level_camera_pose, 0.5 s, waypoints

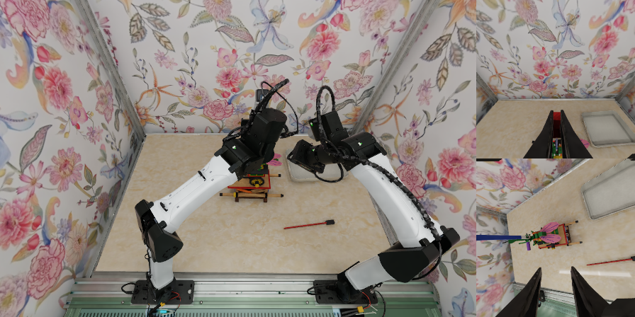R 187 562 461, -33 80 51, 87 47 -17, 40. L 61 440 538, 1 17 98, 100 1 -1, 9. Camera 876, 0 77 64, 100 -1 0
R547640365467580551587547483040 L515610385501517598600501499009

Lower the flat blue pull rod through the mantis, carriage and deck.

L516612384502517599600500498000
